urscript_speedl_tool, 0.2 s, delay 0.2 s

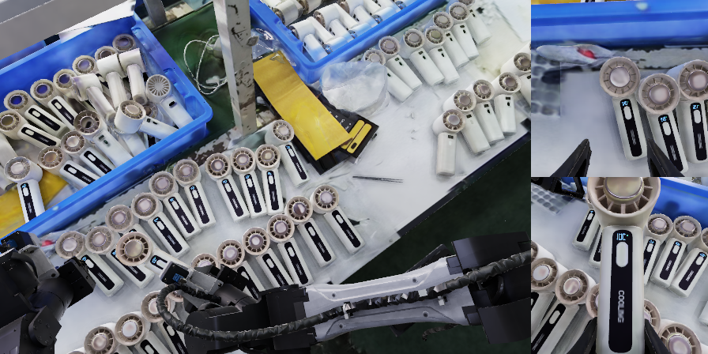R -133 638 45, -68 63 38, 48 -1 88, 39. L -368 649 59, -29 86 43, 83 0 56, 53. Camera 761, -1 93 36, 100 1 0

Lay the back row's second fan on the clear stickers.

speedl(in_tool([0.000, 0.000, 0.000, 0.00, 0.00, 0.00]), a=5) # right
rq_move(189) # right
speedl(in_tool([-0.048, 0.003, 0.005, 0.07, -0.05, -0.12]), a=5) # left
rq_move(109) # left
